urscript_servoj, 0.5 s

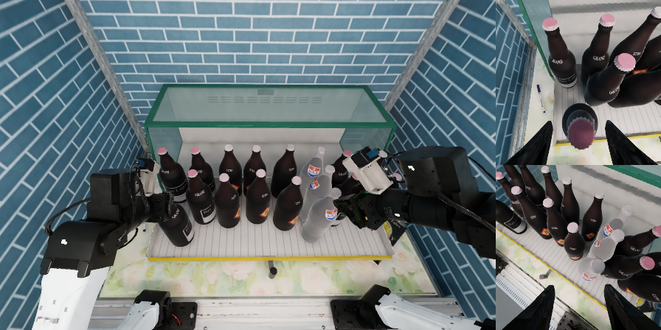R joints 34 63 99 -82 -1 -1, 192 -175 387, 58 39 -71, 56 -83 1, 59. L joints -4 52 72 -64 0 0, 237 289 312, 74 -5 -68, -7 -100 0, 62. Camera -61 61 798, 65 -2 -76, -1 -100 1
servoj([0.5921, 1.1023, 1.7253, -1.4235, -0.0176, -0.0155]) # right
rq_move(92) # right
servoj([-0.0758, 0.8996, 1.2645, -1.1173, -0.0064, -0.0024]) # left
rq_move(82) # left

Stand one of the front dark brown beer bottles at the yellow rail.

rq_move(90) # right
servoj([-0.0754, 0.9140, 1.2308, -1.1223, 0.0026, 0.0037]) # left
rq_move(222) # left
